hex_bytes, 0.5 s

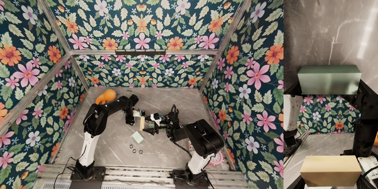R 1 698 364, -100 5 8, 8 2 100, 76. L -106 836 476, 7 100 0, 7 -1 -100, 81. Camera 853, -2 74 67, 100 3 0

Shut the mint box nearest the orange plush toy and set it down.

80080080080080080033F81B8455E07EB85F805263
